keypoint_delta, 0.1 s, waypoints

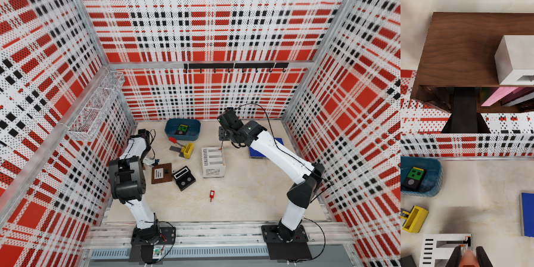R 127 608 532, -8 69 72, 100 4 7, 14. L -374 793 451, -56 83 -5, 12 2 -99, 15. Camera 896, 0 76 65, 100 0 0

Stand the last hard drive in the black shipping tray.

R498499501517502498489501496 L490512499509507518513508488
